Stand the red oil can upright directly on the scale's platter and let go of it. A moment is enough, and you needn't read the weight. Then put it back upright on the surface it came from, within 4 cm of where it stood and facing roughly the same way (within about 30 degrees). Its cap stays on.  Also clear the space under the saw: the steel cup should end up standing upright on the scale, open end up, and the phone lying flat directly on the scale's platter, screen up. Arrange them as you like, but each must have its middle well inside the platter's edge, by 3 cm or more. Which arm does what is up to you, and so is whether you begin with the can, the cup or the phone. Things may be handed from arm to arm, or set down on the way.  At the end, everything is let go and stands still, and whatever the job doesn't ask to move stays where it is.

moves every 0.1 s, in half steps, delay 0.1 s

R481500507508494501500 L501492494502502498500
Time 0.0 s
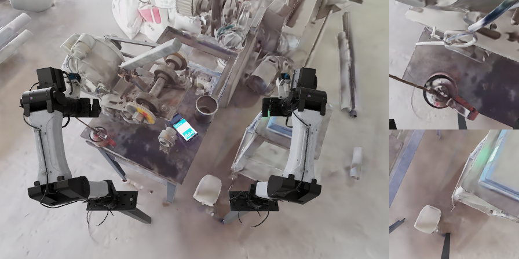C560 R576668367501588547600500498095 L397667366499588547600500500095

R464500516518488499500 L504484489506502497500
R439508513524482500500 L503474483509502496500
R420508508529478501500 L502462479513504496500
R422504506529480503500 L502454475515504495500
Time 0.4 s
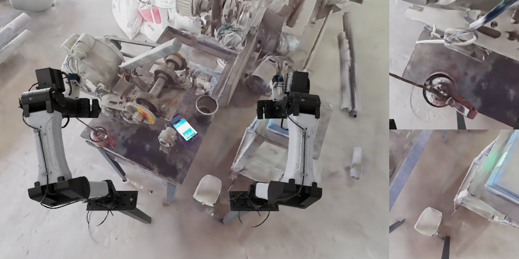C560 R570671367498586550600499506095 L397667366500588547600499501095

R424504507527482505500 L504450477518506497500
R424508509527482505500 L504448477520508498500
R424510507523484506500 L504452479518508499500
R423510503523484506500 L505454481518506499500
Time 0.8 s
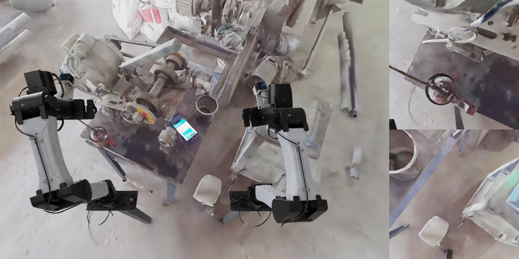C560 R554676365487581558598500522095 L395661362501584554600498501095

R423506501526484508500 L505456483516506499500
R425508499524484508500 L503458483516506499500
R426508495524484508500 L501462486514506501500
R424506493524484510500 L502464487514506501500
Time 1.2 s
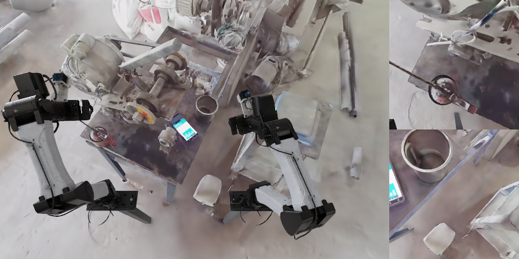C560 R541680362478576561594499535095 L394656360501581558600498501095

R421508490522482510500 L502466489513506504500
R447498497518490511500 L503470491511504502500
R448496493518490511492 L505476495509504503500
R443500486519488513492 L508482497508504501500
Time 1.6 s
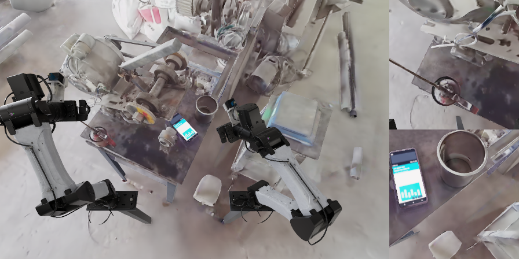C560 R531683359470572563590499544093 L394654359500580560600499501095

R426508471519480513495 L506484497508504501500
R444502480514486512500 L506484497508504501500
R446498479514488512493 L506484497506504501500
R443500476515486514493 L506486499506504501500
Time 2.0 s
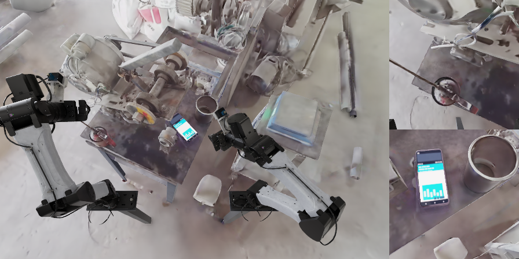C560 R521686353460568562583499555084 L394654358501579561600499500095

R430506462515480514500 L504490499
R448502473513486514500 L502494500
R448496473513488516492
R445496467513486518492
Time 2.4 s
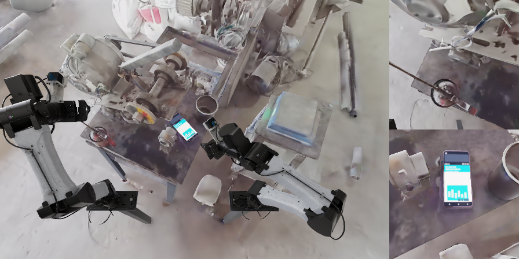C560 R512690347451565558576499565079 L395652358501578563600499499095

R433500453511480518500
R447496467509486517500
R446494469509488517493
R441494466511488518493
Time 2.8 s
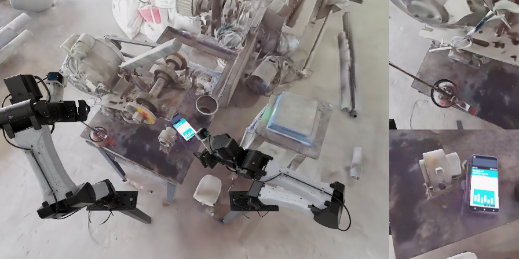C560 R503692338441560553567500574070 L395652358501578563600499499095

R433500457509484519500
R430504460509484517495
R425502465509486519495
R441494478507492519500
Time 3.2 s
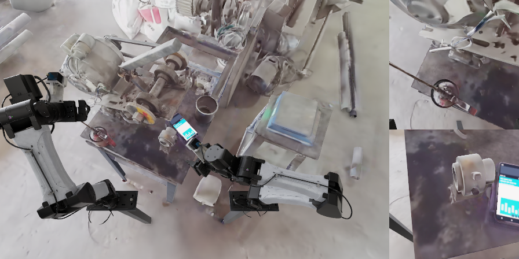C560 R493696330432557547556499583063 L395652358501578563600499499095

R440492482507496519500
R434488483508498521500
R421492479508496521495
R418496484508498521495
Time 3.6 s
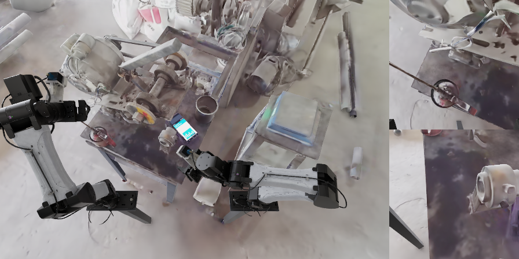C560 R483698325428553544551499586061 L395652358501578563600499499095

R417490492508502523500
R416486497508504525500
R409478502509508527500
R401468505510512531500
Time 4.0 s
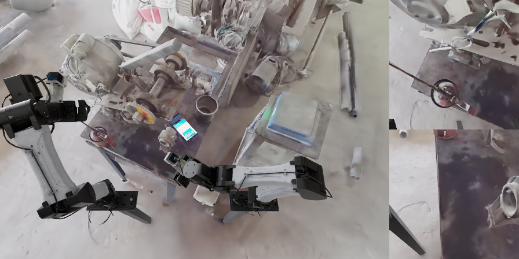C560 R473703323426551544550497587059 L395652358501578563600499499095

R422454508508510531500
R421450510506510533500
R417452513506510532500
R414460509505510528500
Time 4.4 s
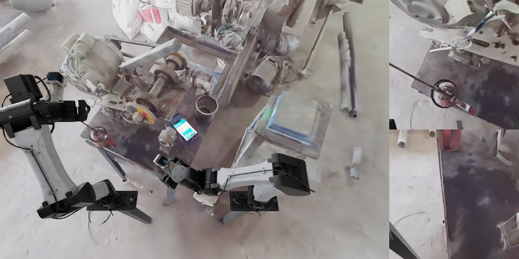C560 R460704324424544548552497585059 L395652358501578563600499499095

R411470512505506526500
R412472518505506526500
R407472523505504526500
R408476533506502521495
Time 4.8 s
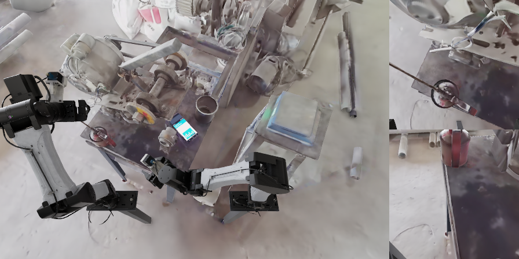C560 R449705325423540549553498585059 L395652358501578563600499499095

R410476540508500521495
R424476540507498517500
R426480544507494515500
R427482545507492515500
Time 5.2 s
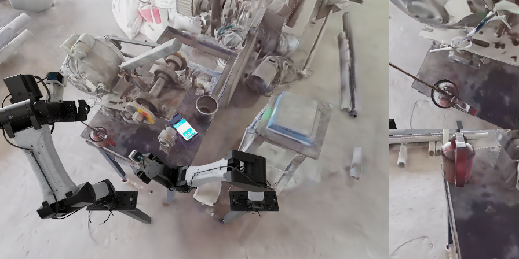C560 R436707331422536551554499584054 L395652358501578563600499499095

R440480537506492513500
R444482538506492513500
R446482538506492511500
R451480531506494511500
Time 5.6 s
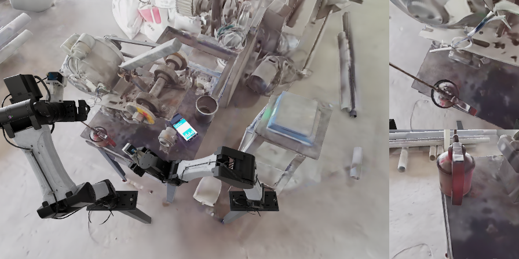C560 R428707339420533550553499585054 L395652358501578563600499499095

R455484532506494511495
R461486529506494509495
R462486527506496509500
R464484525506496509500
